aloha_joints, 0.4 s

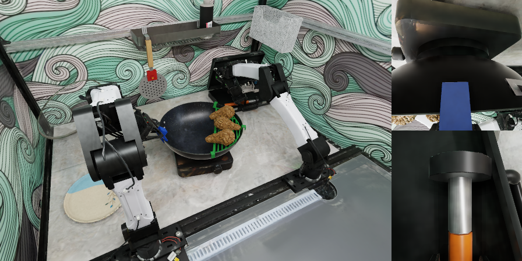R joints 5 152 136 -76 33 115, 509 -357 25, 4 -55 -84, -94 27 -22, 30. L joints -2 87 70 -66 46 -98, 275 172 184, 6 -72 -69, 100 5 3, 24. Camera -291 292 665, 70 -32 -64, -42 -91 -1
[-0.039, 1.512, 1.218, -1.155, 0.795, -1.702, 0.26, 0.084, 2.654, 2.374, -1.318, 0.583, 2.012, 0.32]

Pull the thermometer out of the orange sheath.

[-0.048, 1.534, 1.214, -1.159, 0.802, -1.704, 0.00, 0.084, 2.651, 2.378, -1.319, 0.585, 2.014, 0.32]
